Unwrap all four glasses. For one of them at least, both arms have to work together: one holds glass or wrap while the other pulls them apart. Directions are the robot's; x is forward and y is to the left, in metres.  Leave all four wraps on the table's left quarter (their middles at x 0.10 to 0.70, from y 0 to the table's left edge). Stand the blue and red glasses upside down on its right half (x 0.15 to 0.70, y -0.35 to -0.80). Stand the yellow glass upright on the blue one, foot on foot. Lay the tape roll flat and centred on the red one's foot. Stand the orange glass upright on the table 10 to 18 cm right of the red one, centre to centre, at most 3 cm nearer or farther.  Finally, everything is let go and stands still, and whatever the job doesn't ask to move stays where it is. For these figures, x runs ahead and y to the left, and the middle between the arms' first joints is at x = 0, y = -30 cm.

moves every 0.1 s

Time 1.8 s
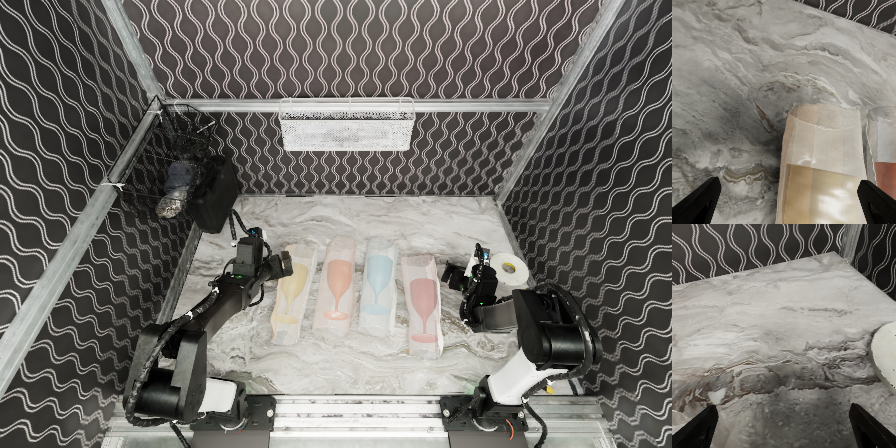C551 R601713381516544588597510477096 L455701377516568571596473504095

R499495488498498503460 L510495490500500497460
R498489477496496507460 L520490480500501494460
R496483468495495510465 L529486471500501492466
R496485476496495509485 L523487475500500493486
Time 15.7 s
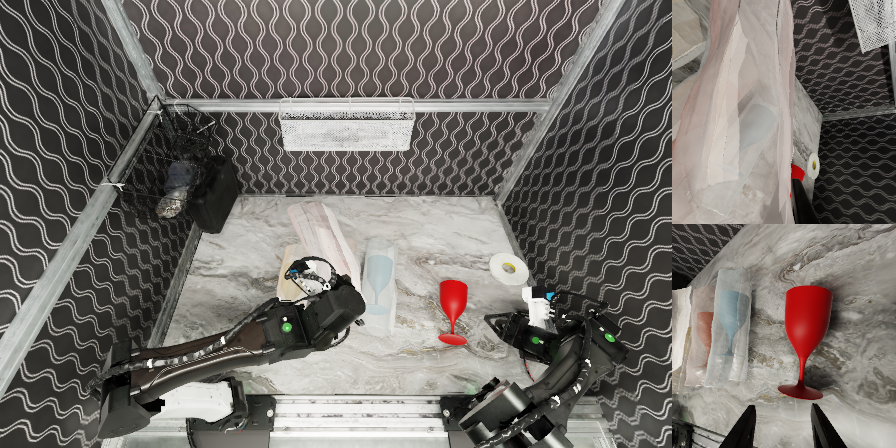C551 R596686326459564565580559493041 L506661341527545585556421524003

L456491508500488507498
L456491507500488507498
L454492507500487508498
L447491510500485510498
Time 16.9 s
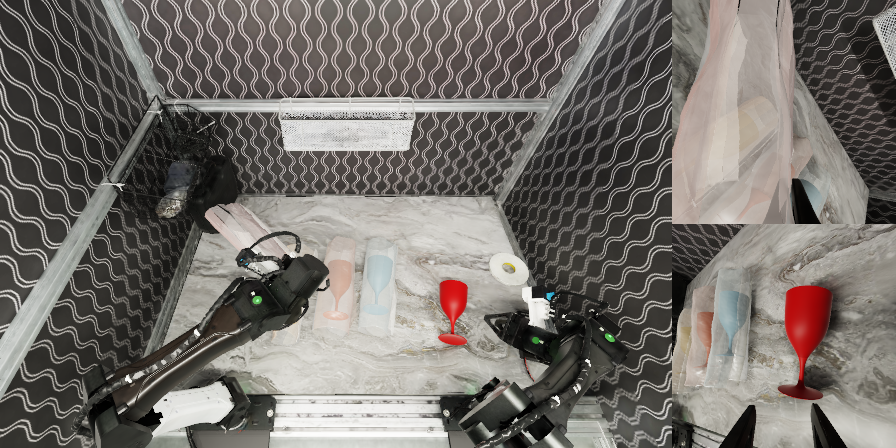C551 R596686326459564565580559493041 L471662352485553584555434551003

L452499511501481504498
L452502511501481504498
L456503510500482504498
L461512512500483504498
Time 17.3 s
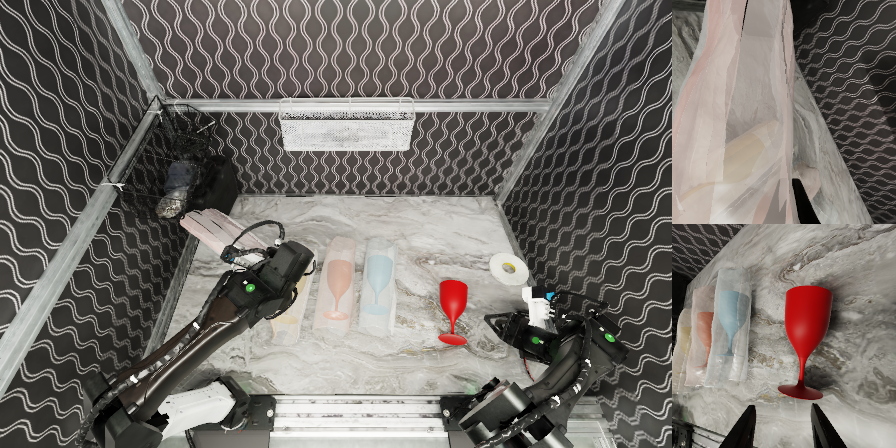C551 R596686326459564565580559493041 L461664357474555579546435561003

L454517515501480506498
L453521516502479507498
L469527517502485505498
L480530519503489503498
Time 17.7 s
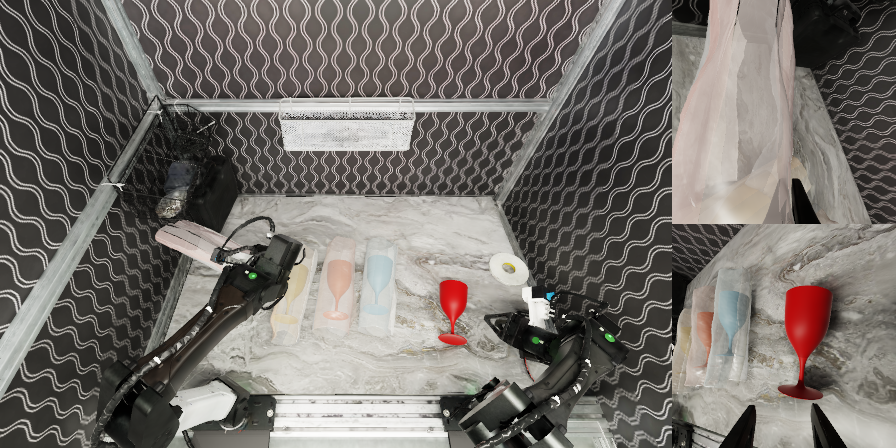C551 R596686326459564565580559493041 L448674363457556571537439570003

L485529519503491502498
L487529519504492502498
L488529520504493502498
L489530519504493502498
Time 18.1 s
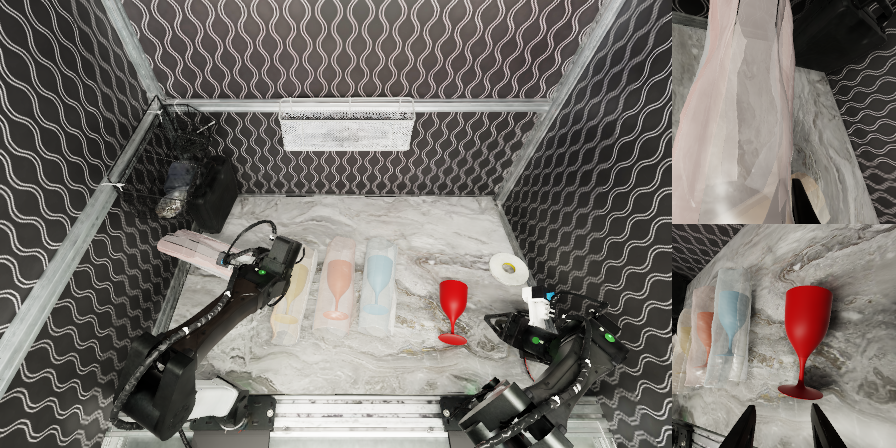C551 R596686326459564565580559493041 L445686369451556567532440574003

L489530519504493502498
L489529519504493502498
L489527517504494502498
L491517512504495502498
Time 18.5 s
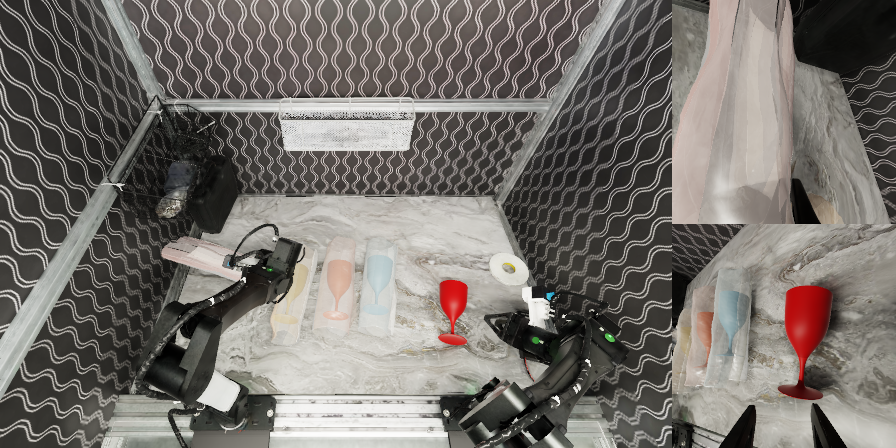C551 R596686326459564565580559493041 L443698374448556564528441576003

L492513510504495502498
L493510509504496502498
L491511507503495502498
L491510505502495503498
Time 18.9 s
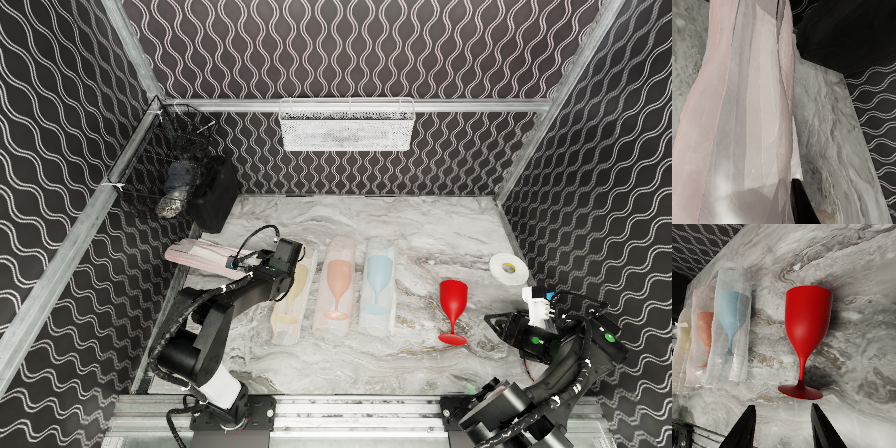C551 R596686326459564565580559493041 L442703378446556563526440575003

L492508503502496503498
L492506502502496503498
L492505502502496502498
L492506501501496502498
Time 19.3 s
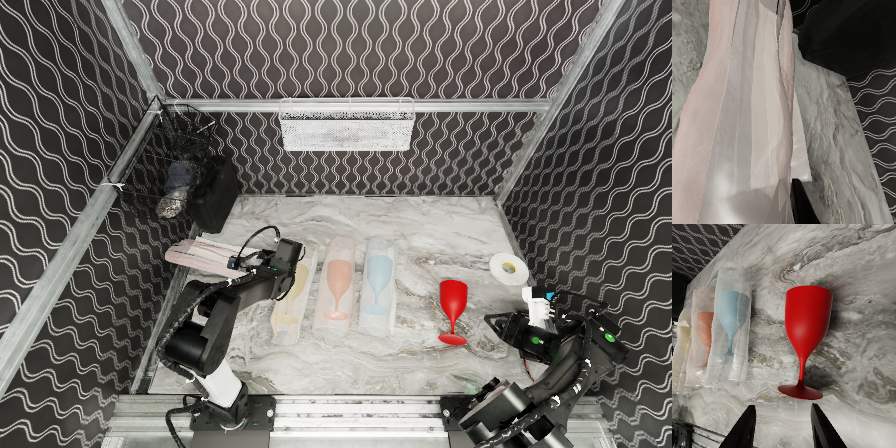C551 R596686326459564565580559493041 L441706380445555563525439575003

L493507500500497502498
L494506500500497502498
L495503499501498502498
L496500498
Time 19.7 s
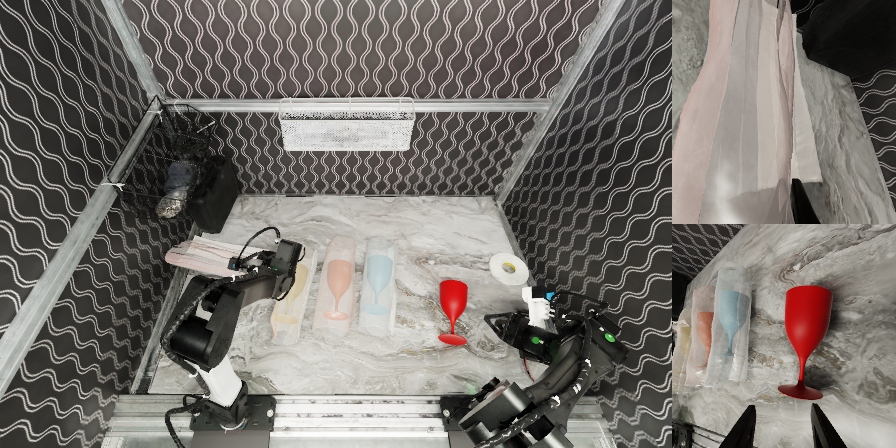C551 R596686326459564565580559493041 L441708381444555562525439576003

L496498498
L495499497
L495500496
L495500496
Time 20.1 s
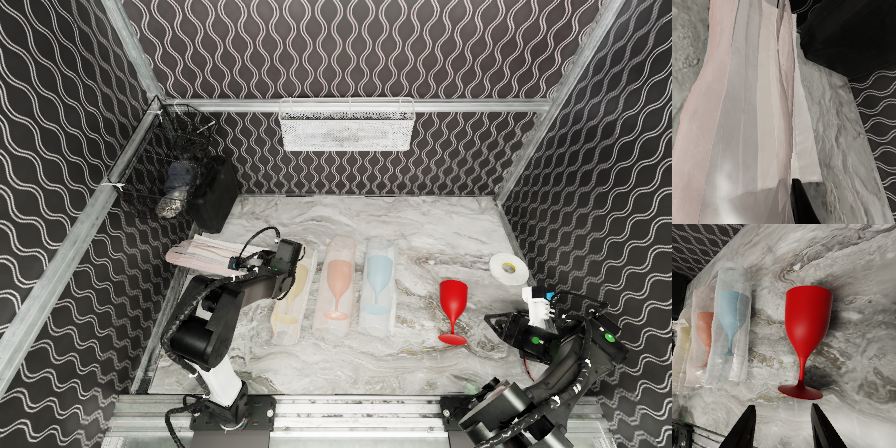C551 R596686326459564565580559493041 L441708381444554563525438575003

L495500495499498502498
L495500495499498502498
L495500495499498502498
L495500495499498502498
L495500495499498502498
L495500495499498502498
L495500495499498502498
L495500496499498502498
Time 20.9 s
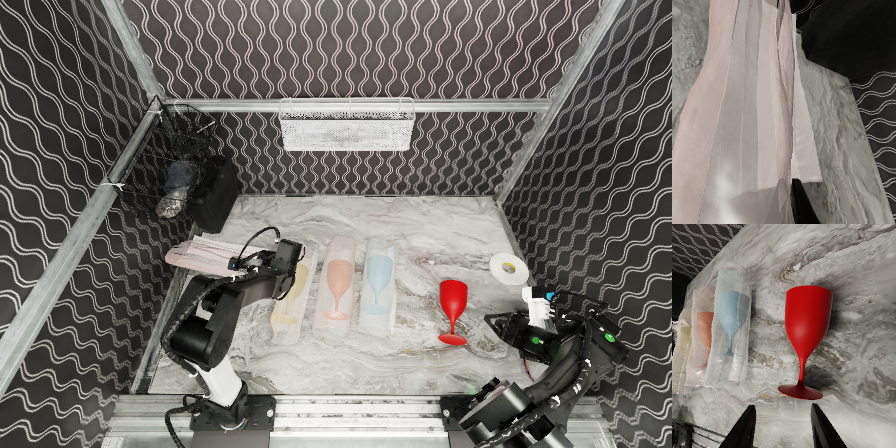C551 R596686326459564565580559493041 L441708381444554562524439575003

L496500497
L497499497
L497499498
L497499498
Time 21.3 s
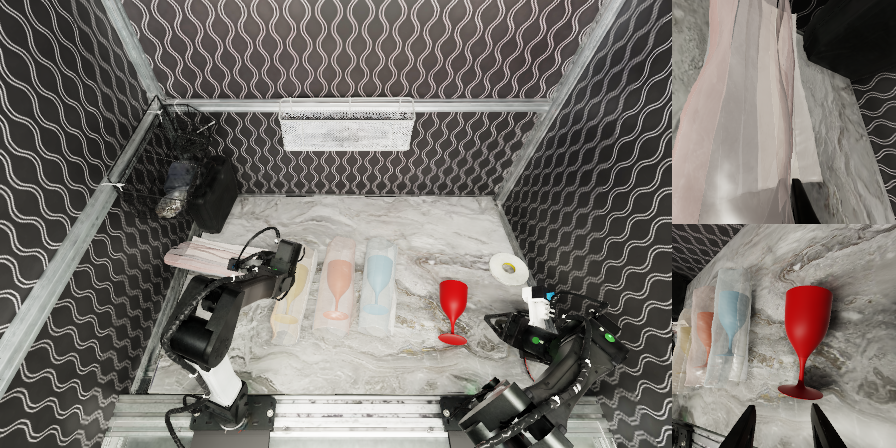C551 R596686326459564565580559493041 L440708380443554562524439576003

L498499498
L498499498
L498499498
L498499498
L498499498
L498499499
L498499499
hold
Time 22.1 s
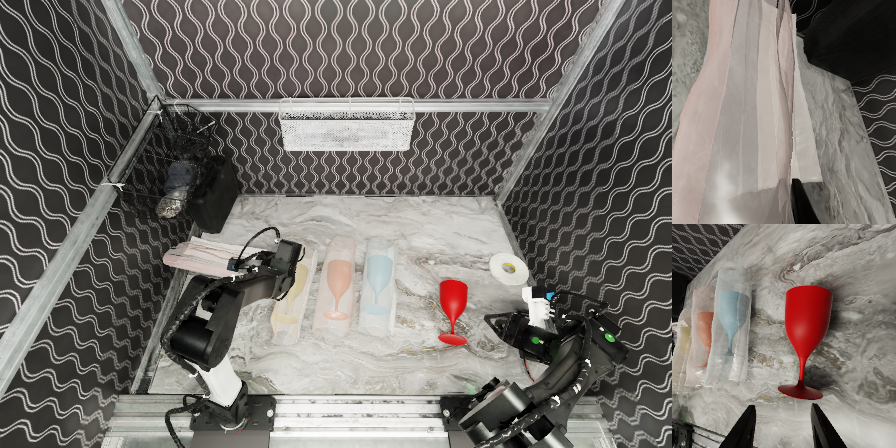C551 R596686326459564565580559493041 L440708380442554561524439576003

hold
hold
R497514506495499500485 L500500499500500501540
R494527512489498501485 L500500499500500501540
R495535514486498501492 L500500499500500501525
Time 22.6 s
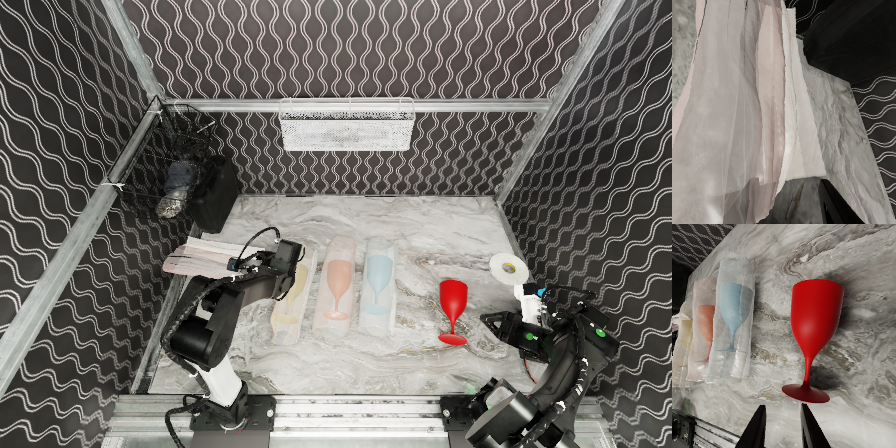C551 R592689328454566560580560495027 L440708380442553561524439576041

R499543514483501500500 L511492496500506500500
R503546516482503499500 L521483494500511500500
R503542514485503498500 L524480493500512500500
R503538513488504497500 L532474491501516499500
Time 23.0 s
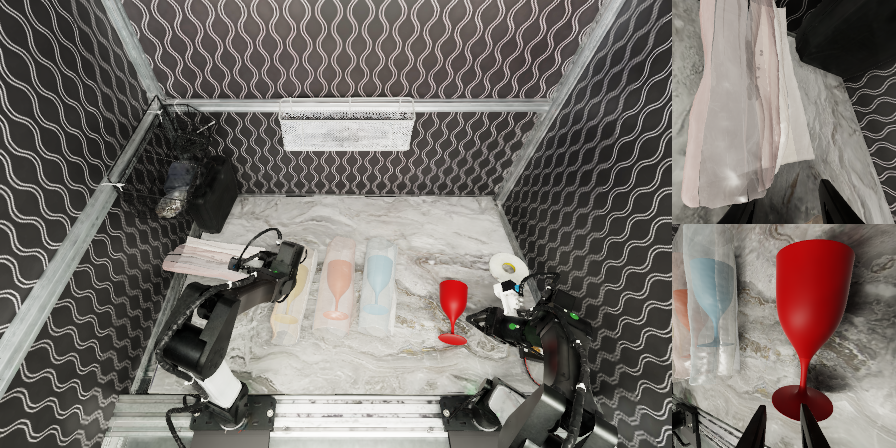C551 R589701331449573546578562488027 L443704378445552565528438573041

R501535511491505496500 L535475486499518499500
R499531508494504496500 L534480484498517499500
R498529506496504496500 L535482479498517498500
R498526505497504496500 L535486475498517498500
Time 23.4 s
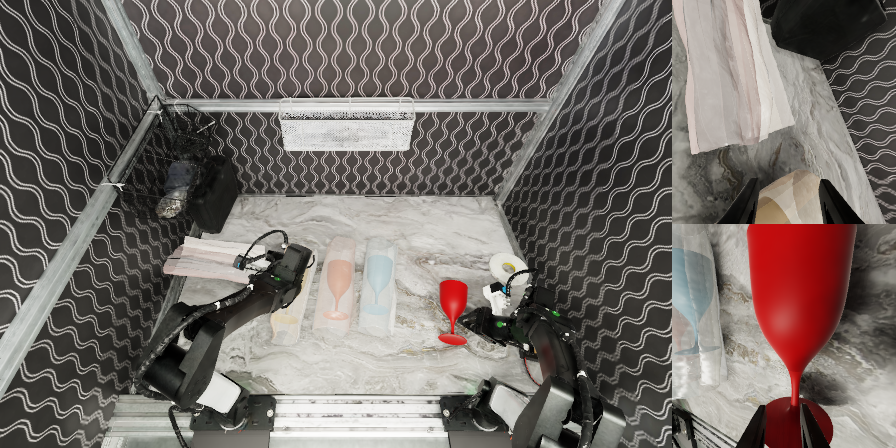C551 R586709333450576541578560483027 L452696373455551573538437567041

R496525504498503496500 L536488469497518498500
R499519504499503497500 L526492478497513498500
R499519503500503497500 L526492477498513498500
R498520503500503497500 L528493474498513497500
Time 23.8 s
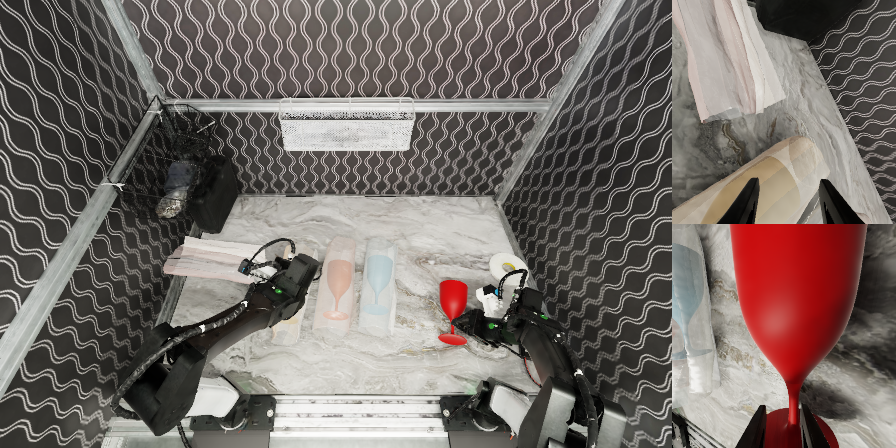C551 R583714333450577541578560482027 L460692366465551578546437562041

R494523502499502497500 L534490468498516497500
R497518502500503496500 L526490476499512496500
R502512504500503496500 L525495476499512496500
R505509502500503497500 L529499474498513497500
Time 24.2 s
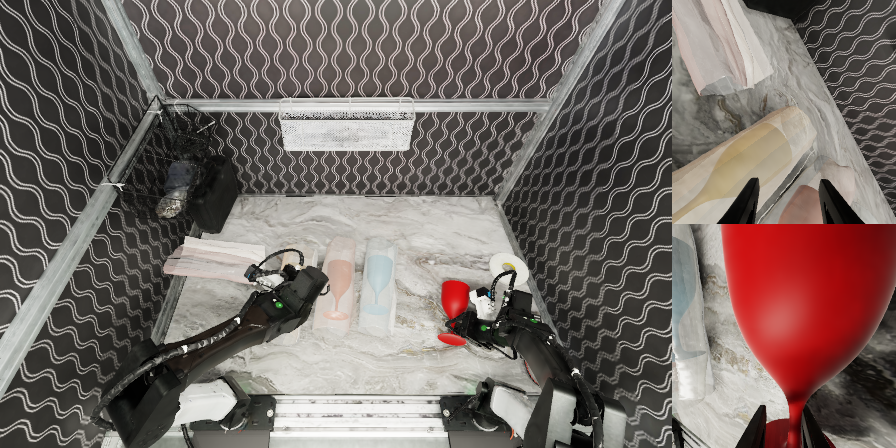C551 R581717334451577541578560483026 L469688358476552582553436555041

R505508500499503497500 L536500469499516497500
R505508500499502497500 L528498477499512496500
R505508499499502497500 L526501478500511496500
R504508499499502497500 L529503477500512496500
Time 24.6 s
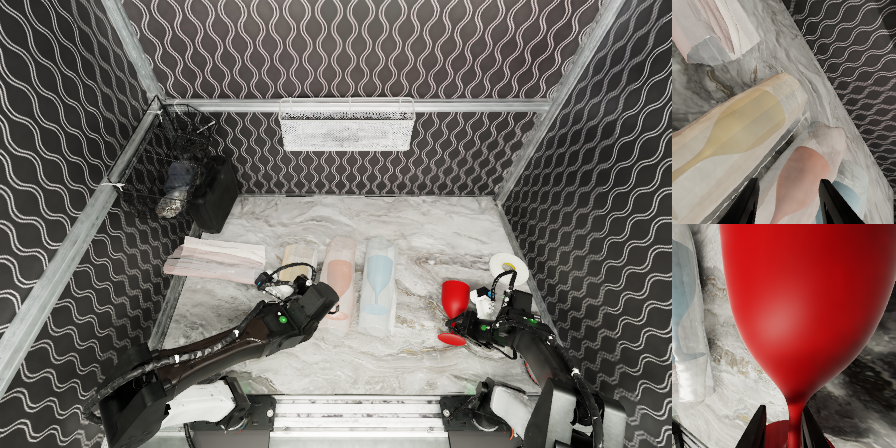C551 R581717334451577541578560482026 L478688351489552585559435548041

R504508499499501497500 L537505472501516496500
R504508499499501497500 L527502480501512496500
R504508499499501497500 L527500482502511495500
R504507499499501497500 L532499480502512494500
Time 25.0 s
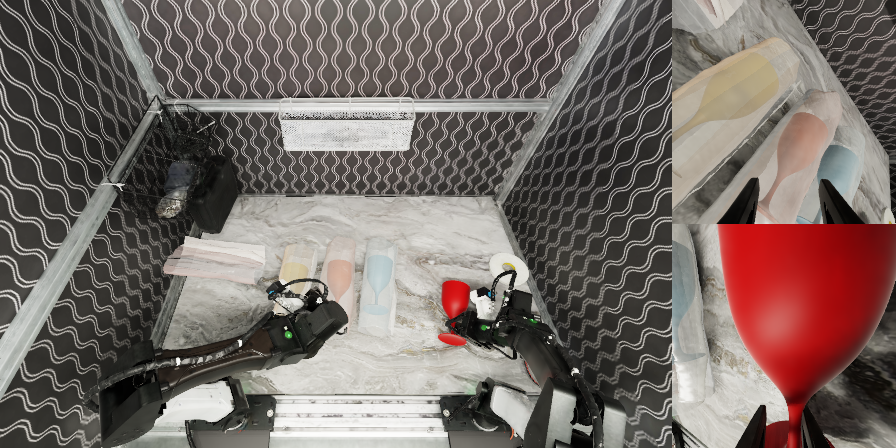C551 R581717334451577541578560482026 L487691344501553585565435540041

R504507499499501497500 L540500475502516493500
R504507499499501497500 L530500482502512494500
R504507499499501497500 L530501482502511494500
R504507499499501497500 L535502479501513494500
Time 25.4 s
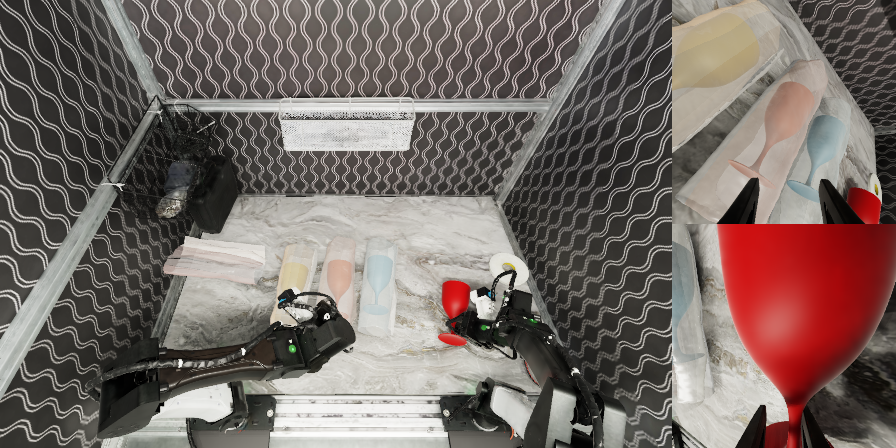C551 R582718334452577541578559481026 L496691337514551585567432530041

R504507499 L543504473501517494500
R503505499 L532502481501513495500
R501503499 L533503482501513495500
R501503499 L538505480501516495500
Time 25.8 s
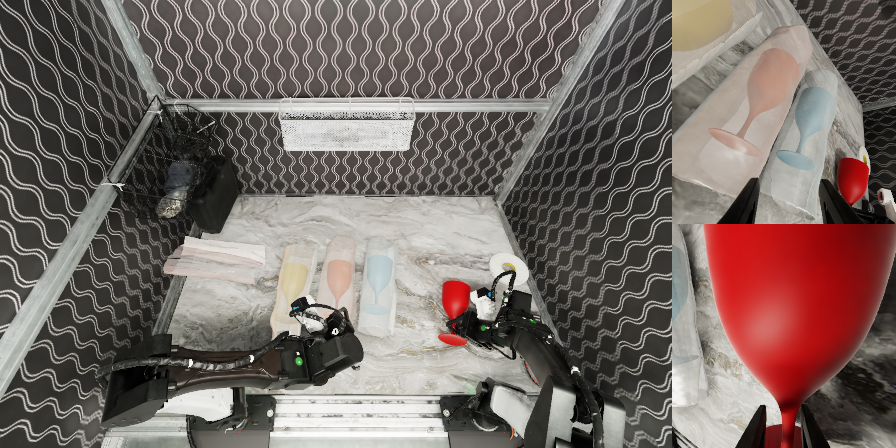C551 R582719334453578541579558481026 L504693331526549583568430521041

R501502499 L545508475501519495500
R501502498 L548511476501521495500
R500502498 L550511478500521494500
R500502498 L549510479500521493500
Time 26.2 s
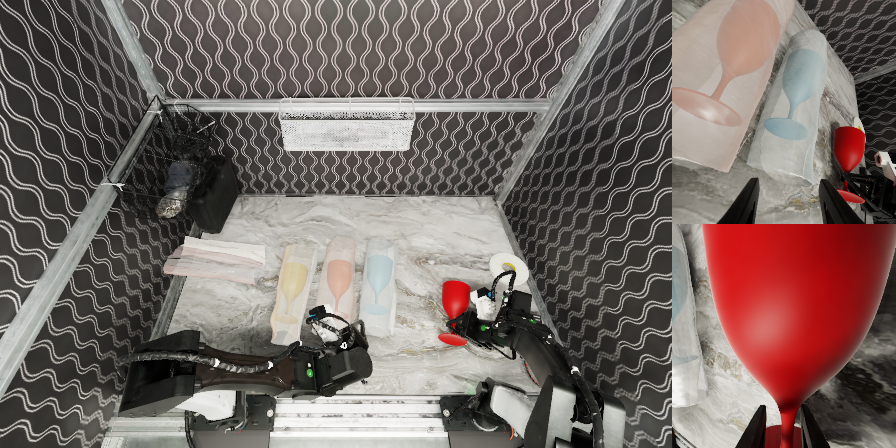C551 R582719334453578541579558481026 L515699326538548579570429509041

R500502498 L540505482500518493500
R500502498 L536502484500517493500
R500502498 L533500485500515493500
R500502498 L532502485500515494500
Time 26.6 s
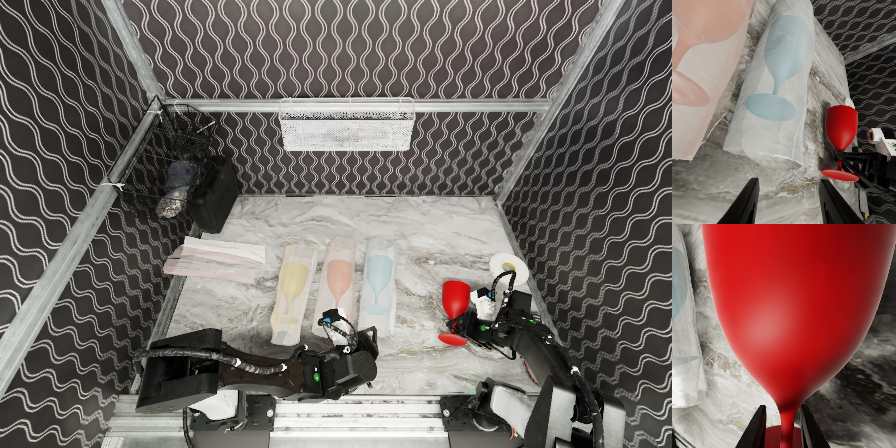C551 R582719334453578542579558481026 L523702324548547574569427501041

R500502498 L529503485500514495500
R500501498 L526501486500513495500
R500502498 L524499487500511495500
R500502498 L522499487500511496500
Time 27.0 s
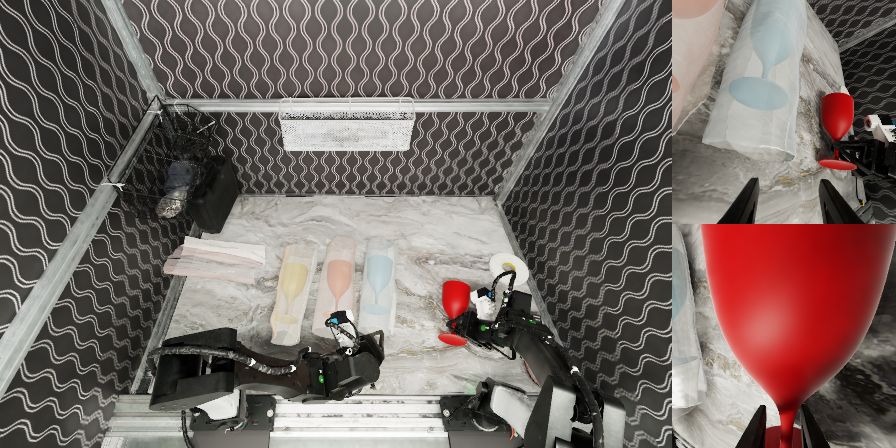C551 R582719334453578542579558481026 L527704322553546571568426497041

R500501498 L520499487499510496500
R500501498 L520499487499510496500
R500501498 L520499487499510496500
R500501498 L518498488500509496500
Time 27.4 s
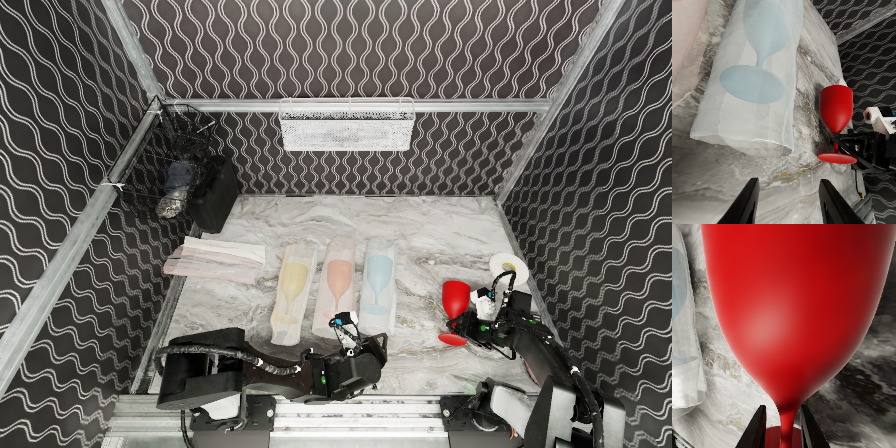C551 R582719334453578542579558481026 L529705321556546569567426494041

R500501498 L515496489500508496500
R500501498 L513494490500507496500
R500501498 L512495490499507496500
R500501498 L511496490499507497500
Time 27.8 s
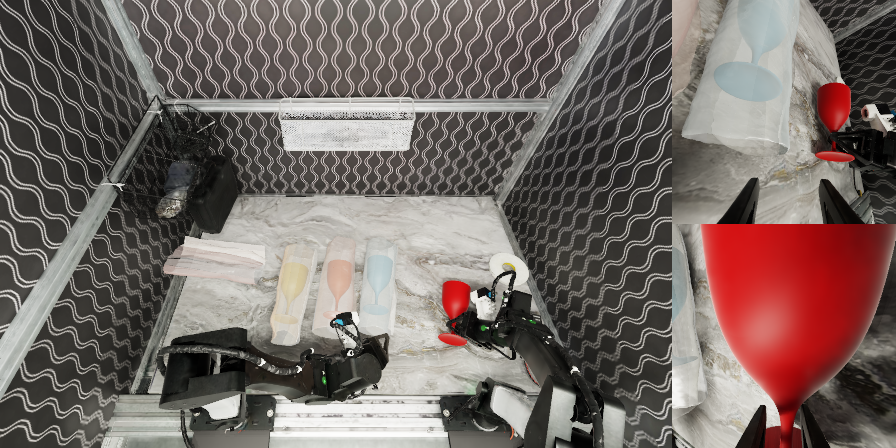C551 R582719334453578542579558481026 L530705321557545569567426493041

R500501498 L511496491499506497500
R500501498 L511496491499506497500
R500501498 L511496491499506497500
R500501498 L510496491499506497500
R500501498 L510496491499506497500
R500501498 L510496491499506497500
L510496491499506497500
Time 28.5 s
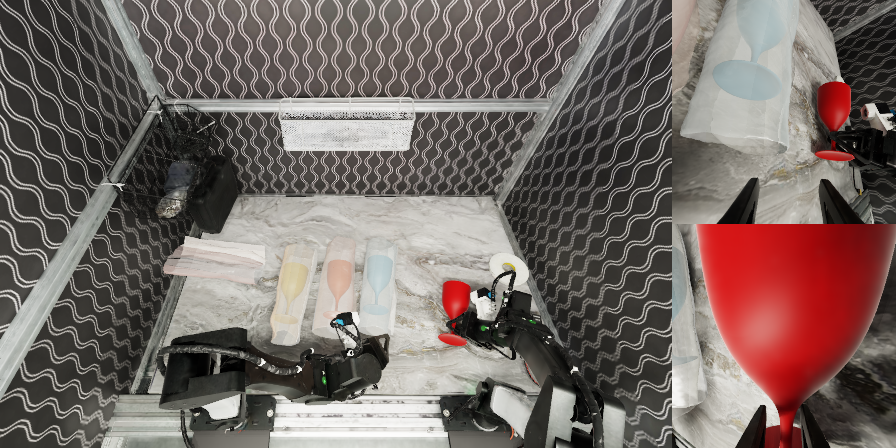C551 R582719334453578541579558481026 L531705321558545568566426493041

L510496491500506497500
L509496492500505497500
L507497495500504498500
L504499496
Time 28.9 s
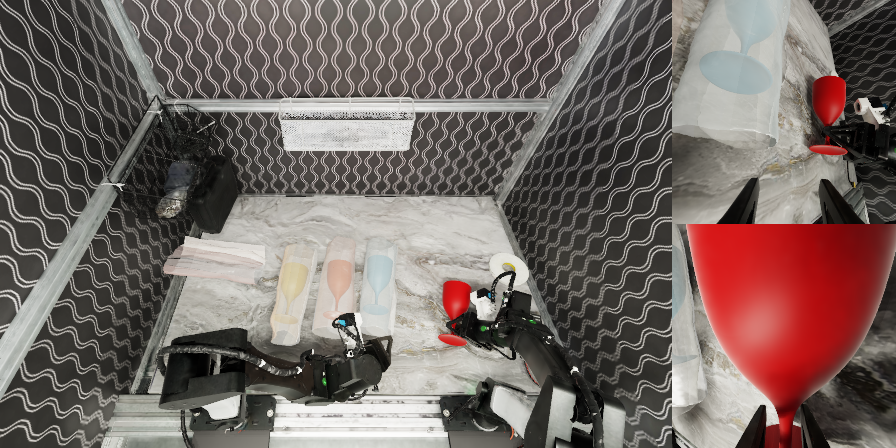C551 R582719334453578541579558481026 L532704320561544566565424491041

L503499497
L503499498
L503499498
L503499498
L502499498
L502499498
L502499498
L502500498
L502499499
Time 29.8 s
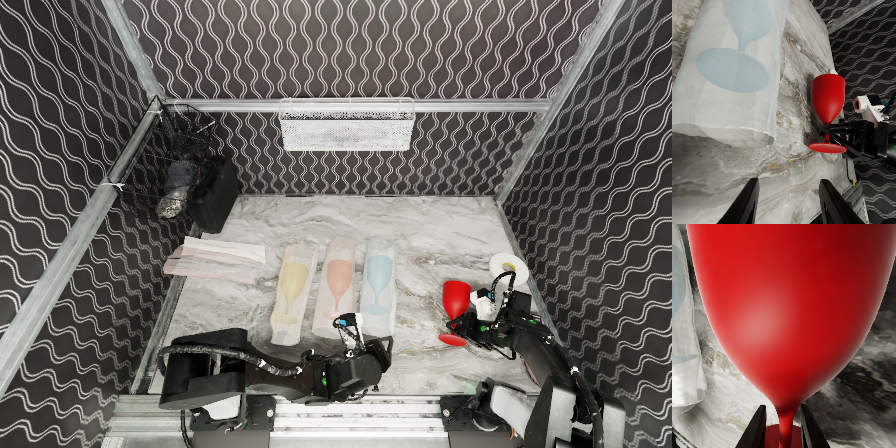C551 R582719334453578541579558481026 L533704319561544565565424491041

R500501500500500500473 L505508505
R500501500500500500473 L509518511
R499500501501500500489 L511521517
R499499501501500500489 L511516522
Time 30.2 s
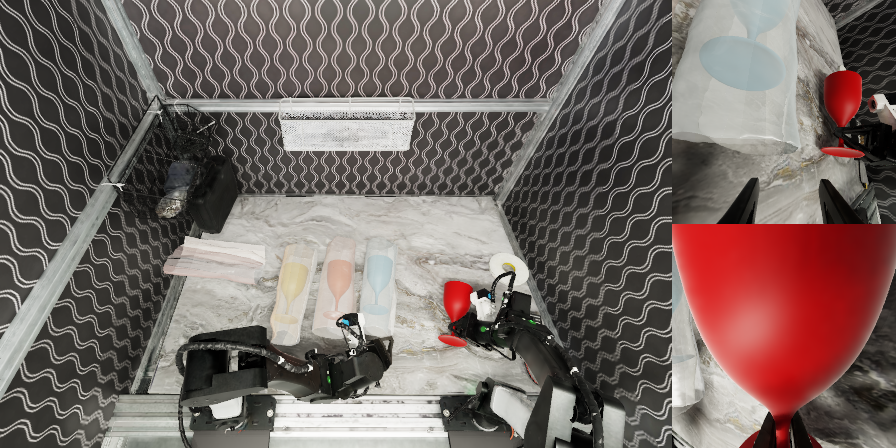C551 R582719334454579541580557481011 L534711322560547565567426491041

R499484501498502503489 L511502520500502497500
R499469501496504506490 L512493517501502495500
R499454503494505508490 L513489515501503495500
R500454509499504507490 L513490511501502496500
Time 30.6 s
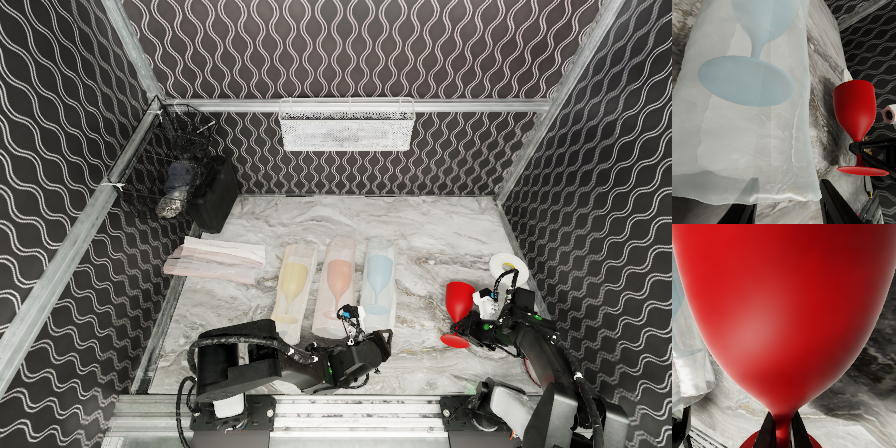C551 R583714332453580537578557475011 L534712327561546565566426491041

R498452509498505509490 L511492512501502497500
R495451505496505511490 L510493512501501497500
R494444506496506512490 L509494515
R494452507498505511490 L509494513
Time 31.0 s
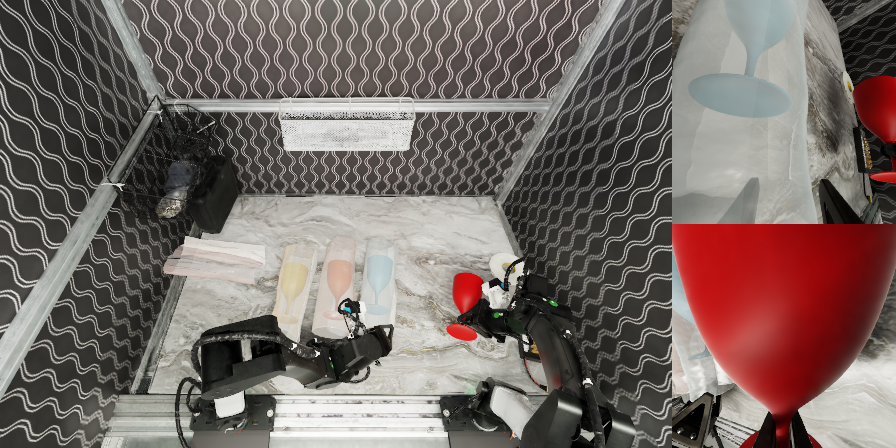C551 R584702333452581535575558469011 L535712331561546564566426491041

R493453509495507515490 L509493508501501497500
R492452512491508519490 L508493505501501497500
R493454515493508518490 L507493504
R493463522493509519490 L507493504
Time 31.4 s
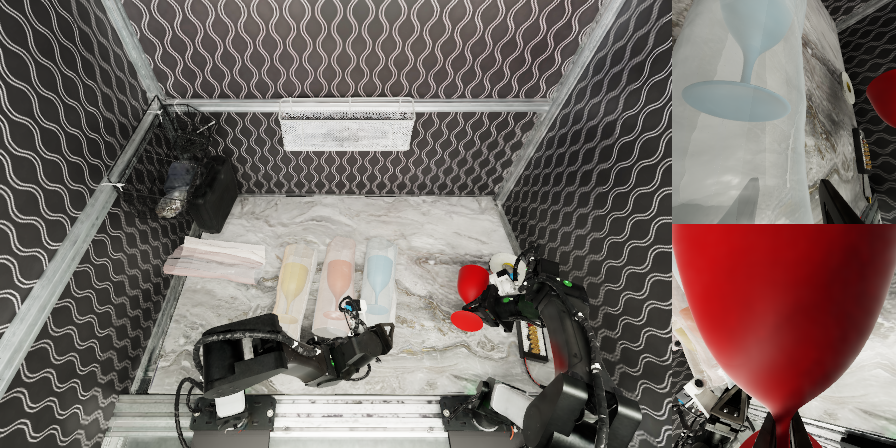C551 R584692335446579529566561457011 L536712331562546564566425490041

R492474526490511521490 L507494504
R493479534487512524490 L506494504
R495480540488514524490 L506494504
R495478542489514524490 L506493504
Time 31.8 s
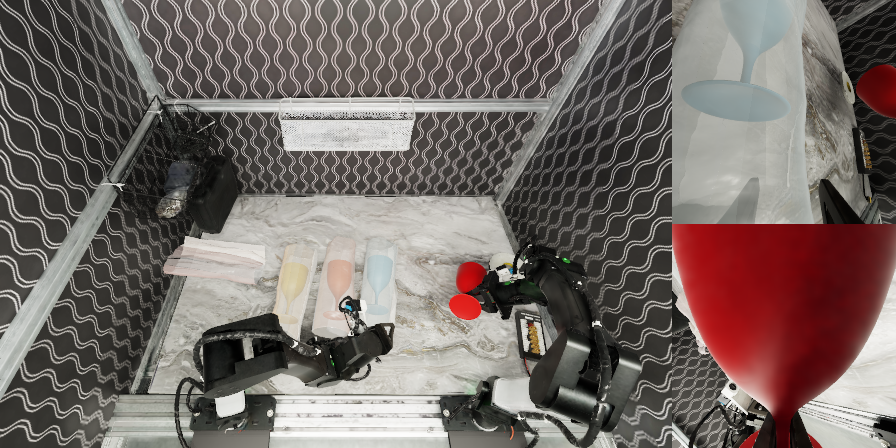C551 R584691343436574522550562440011 L536712331562546564566425490041

R495477541489515524490 L506493504
R495477542489515525490 L506493504
R495478541488515525490 L506493504
R495478541488515526490 L506493504
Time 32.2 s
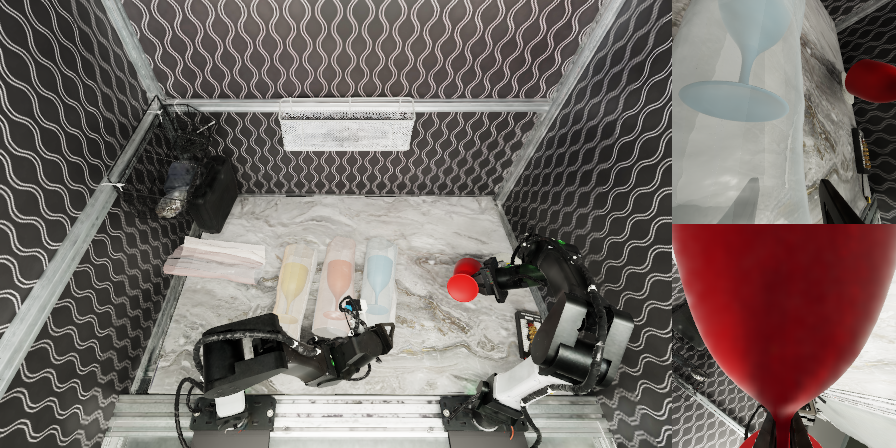C551 R584690353426565520531558425011 L536712331562545564565425490041

R495478541487515526490 L505494504
R495478541487515526490 L503497503
R495477541486515526490 L502499501
R495477541485515527490
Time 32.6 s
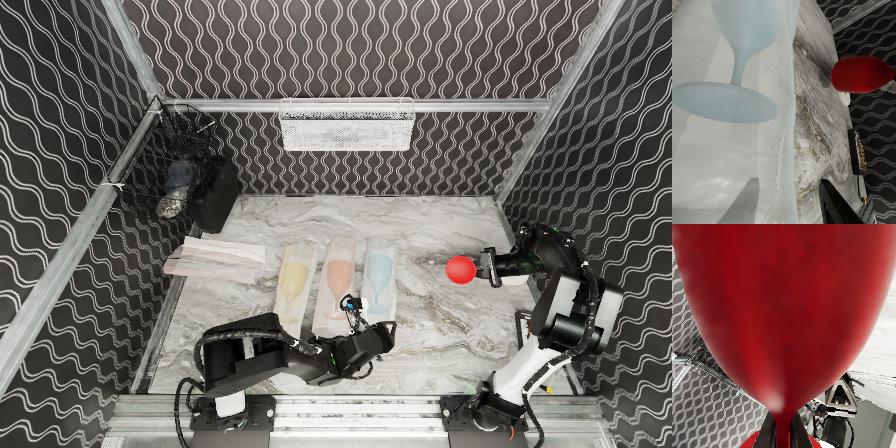C551 R585689364418553520510549413011 L537711332563544564564424490041

R495477541485515527490
R495477541484515527490
R494477540484515527490
R495477541484514528490
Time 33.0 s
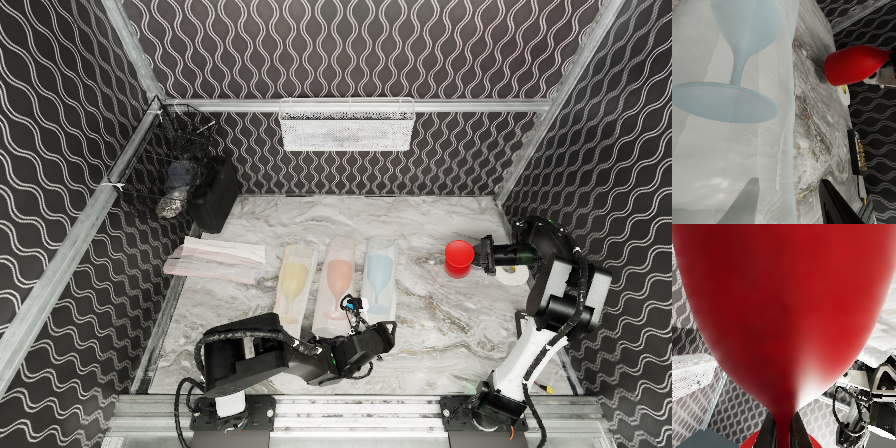C551 R585688374412541524491534406011 L537711332563544564564424490041

R495477541484514528490
R496478542483515528490
R497478542483515528490
R499489541485514523490
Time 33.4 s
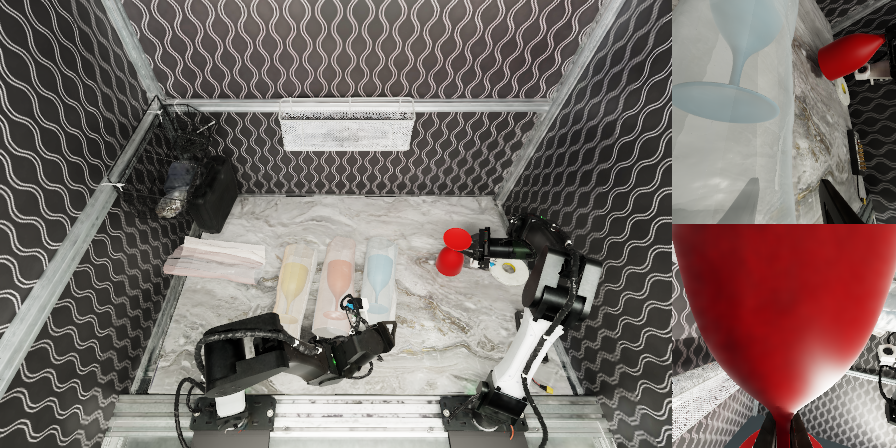C551 R585688383409529529473512404011 L537711332563544564564424490041

R501498539488513519490
R501500530492509515490
R500505520495506511490
R500502516499503508490
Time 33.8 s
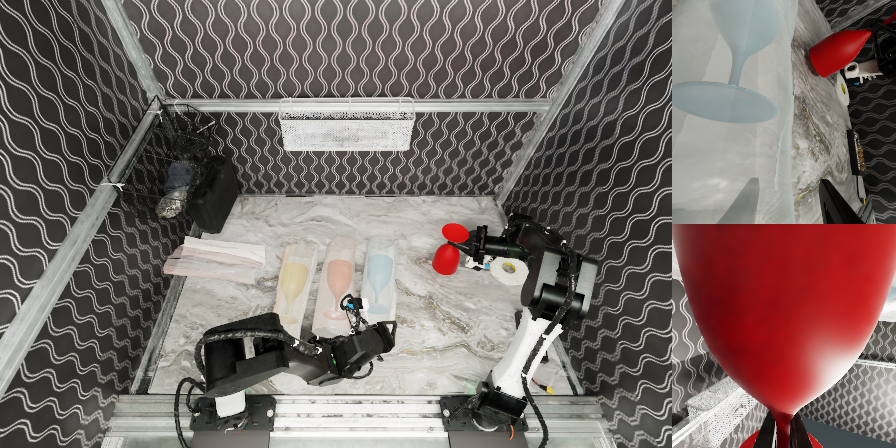C551 R586692390410527536463500407011 L538711332563544564564424489041

R498505511500501506490
R498505509501500505490
R497502507501500505490
R497501506501499505490
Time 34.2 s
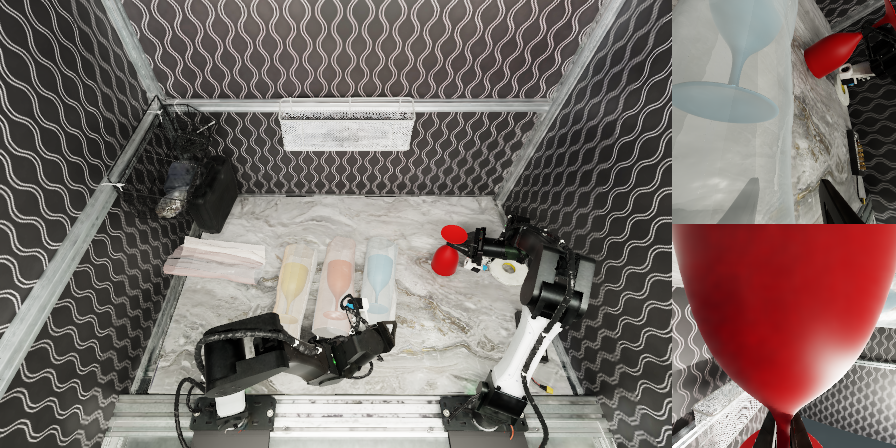C551 R586696391411527536462499407011 L538711332563544564564424489041

R497501505501499505490
R497503506501499505490
R497506506501499505490
R497509506501499505490
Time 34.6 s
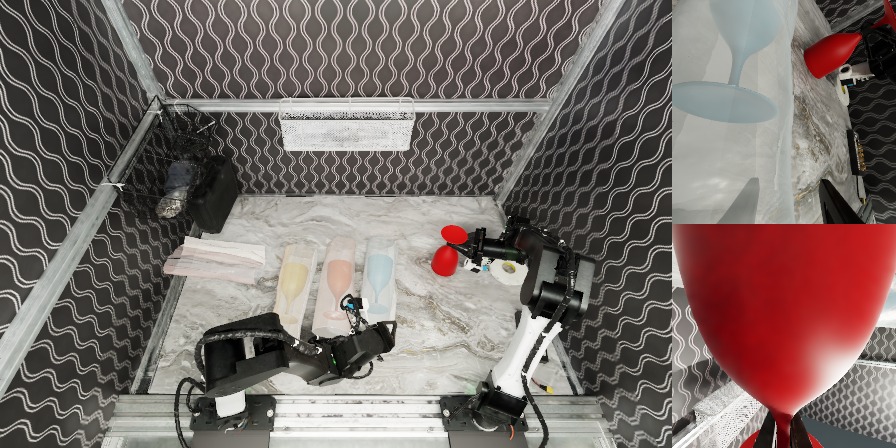C551 R586696391411526537462499408011 L538711332563544564564424489042

R496509505501499504490
R495509505501499504490
R495509505501499503490
R495509505
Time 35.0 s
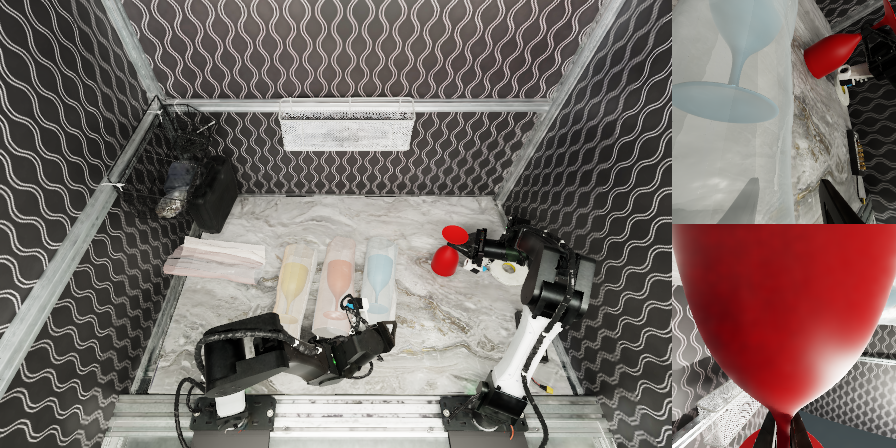C551 R587696391410524537461498408011 L538711332563544564564424489042

R494509505
R494509505
R494509505
R494509505
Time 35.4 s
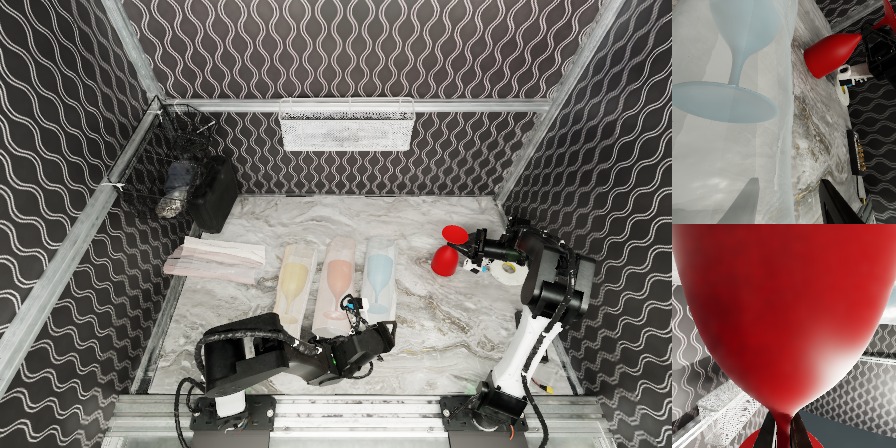C551 R587696391410523537461498408011 L538711332563544564564424489042

R494509505
R497506503500498501531 L500500501500500500460
R499502501500498501531 L500500501500500500460
R513503497500503501523 L500500500500500500482
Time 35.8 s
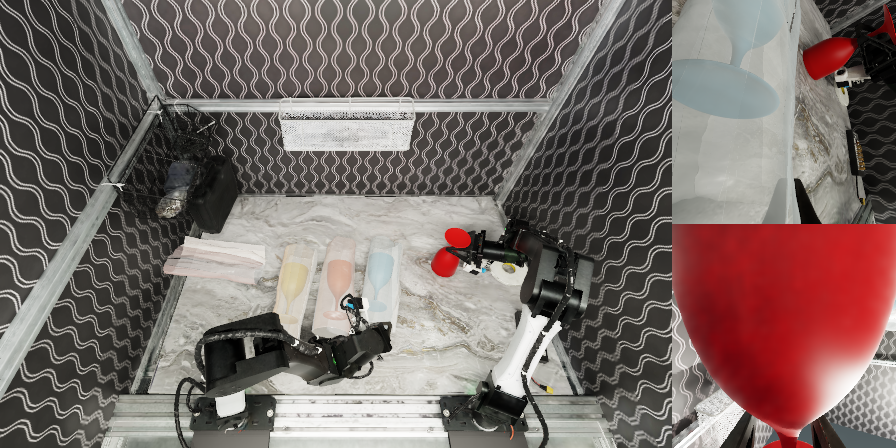C551 R587698390410525536462498408040 L538711332563544564564424489004

R528498494501509502500
R528496496502509502500
R529488487506509500500 L497492501498499494500
R524479482512507497500 L494483501497497488498
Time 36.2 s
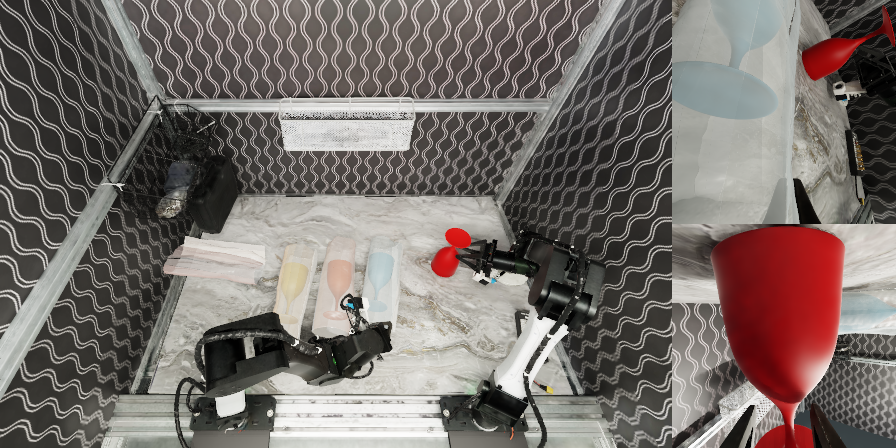C551 R595702385414526544453495412041 L538710332563543565563423489004

R518477477513505497500 L493479501497497485498
R507478473516501495500 L490474501496497482498
R498482468517497493500 L490471501496497479498
R489485464517495493500 L490471501496497479498
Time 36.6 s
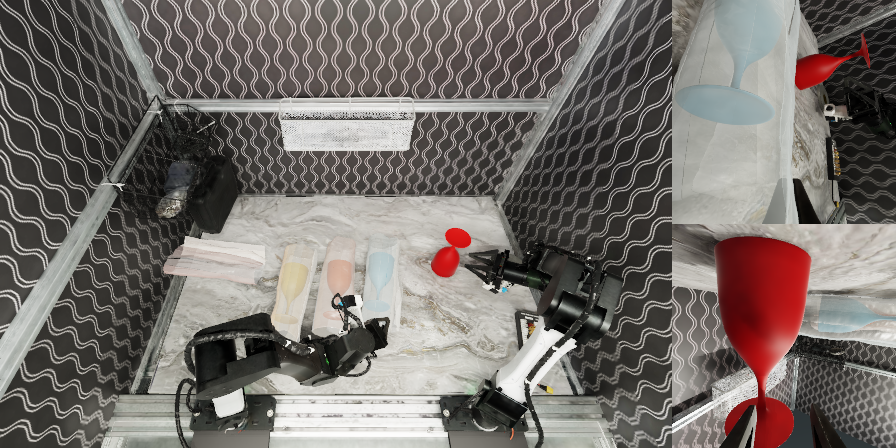C551 R598699375417526549451508413041 L535705333566535566552415493004

R486484462518493492500 L490472500496498478498
R486484462519493492500 L489472499496500478498
R488485464519494492500 L489473499497500479498
R487486462519494492500 L489472499497501478498
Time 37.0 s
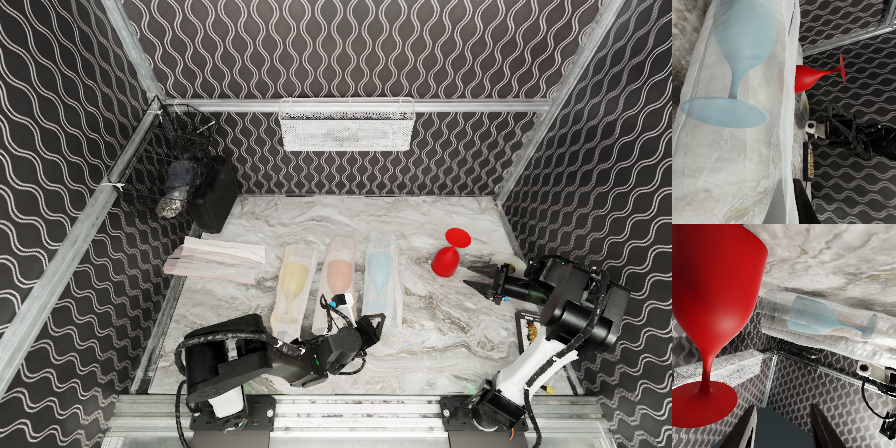C551 R593698362415526546459524412041 L532700334570526567538408497004

R485486461519493491500 L490470499497501477498
R487486464518494491500 L490471499497501478498
R485487464520493490500 L488468499498501476498
R483489464522492489500 L486465499498501473498
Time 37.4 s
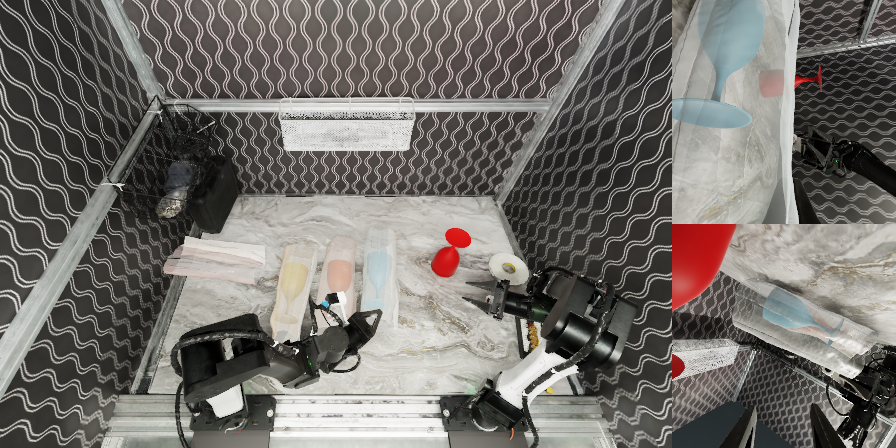C551 R589696349415527545469542415041 L529695334573515567521402499004

R487490475517494492500 L488471498498501478498
R487492481518494491500 L493476498499502484498
R486493484520493490500 L497482497499502489498
R483495483522493489500 L497487497499502493498
